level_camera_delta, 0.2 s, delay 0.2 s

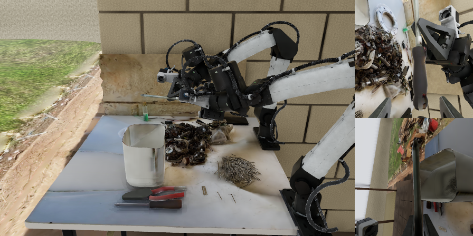R -24 312 946, -63 32 -71, -5 89 45, 11. L 81 311 877, -37 34 86, 16 -89 42, 59. Camera 546, 0 38 92, 100 0 0

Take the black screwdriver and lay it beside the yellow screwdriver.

R500497500500500501489 L494504526500499499499
